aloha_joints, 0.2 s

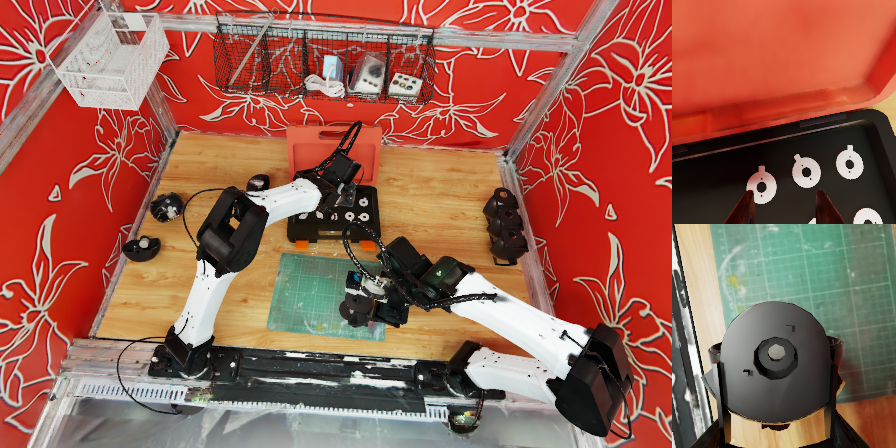R joints 48 64 43 -48 -12 -30, 134 -103 112, 8 40 -91, 98 -18 1, 59. L joints -38 129 98 -20 -16 -24, 482 -5 74, 64 -14 -76, -15 -99 6, 36. Camera -153 -9 897, 54 1 -84, 6 -100 2
[-0.662, 2.251, 1.704, -0.353, -0.283, -0.415, 0.37, 0.844, 1.116, 0.750, -0.844, -0.206, -0.527, 0.61]

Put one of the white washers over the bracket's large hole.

[-0.648, 2.274, 1.698, -0.362, -0.332, -0.403, 0.38, 0.844, 1.117, 0.750, -0.844, -0.206, -0.527, 0.49]
